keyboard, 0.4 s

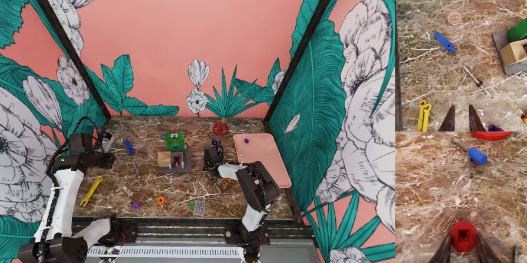R 102 874 512, 3 71 71, 100 1 -4, 29. L -381 688 395, 10 82 56, 98 1 -18, 18. Camera 910, 1 78 63, 100 -2 0

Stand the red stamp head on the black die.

R> d2 r25 x29 L> x1
